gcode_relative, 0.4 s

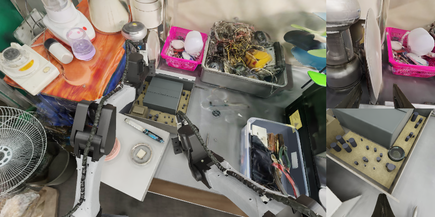R 345 -41 55, 69 25 -68, 35 -94 0, 2. L 679 122 127, 94 -17 -29, -14 -98 13, 47. Camera 84 9 699, 50 4 -86, 9 -100 1

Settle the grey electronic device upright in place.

T1 G91 G1 X-0.1 Y0.1 Z0.0 A0.1 B0.2 C-0.1 S1.7
T2 G91 G1 X0.5 Y-0.2 Z0.2 A0.0 B0.0 C0.0 S47.8
